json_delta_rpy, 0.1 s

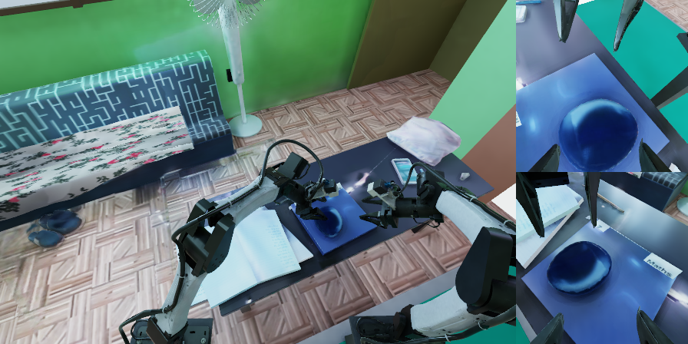R 332 -275 125, 33 74 -59, 91 -41 0, 60. L 342 -146 116, -17 -79 -58, -98 18 4, 64. Camera -40 50 802, 62 2 -79, -1 -100 -3

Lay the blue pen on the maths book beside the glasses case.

{"right": {"position": {"x": 7.5, "y": -13.8, "z": -1.1}, "rotation": {"roll": -0.5, "pitch": 0.3, "yaw": -2.6}, "grip": 0.64}, "left": {"position": {"x": 4.4, "y": 7.5, "z": -3.9}, "rotation": {"roll": 0.8, "pitch": 0.3, "yaw": 1.1}, "grip": 0.64}}
